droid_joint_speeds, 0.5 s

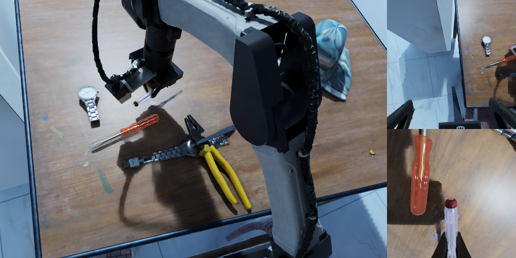R joints 19 135 116 -73 -7 -99, 414 -61 41, -9 11 -99, 88 48 -2, 12. L joints 12 77 99 -85 6 11, 273 268 310, 47 -1 -88, -1 -100 0, 93. Camera 65 21 568, 40 -25 -88, -26 -95 15

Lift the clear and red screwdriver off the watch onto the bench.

[0.00, 0.02, -0.10, 0.12, 0.00, 0.00, 1.00, 0.00, 0.00, 0.00, 0.00, 0.00, 0.00, 0.00]
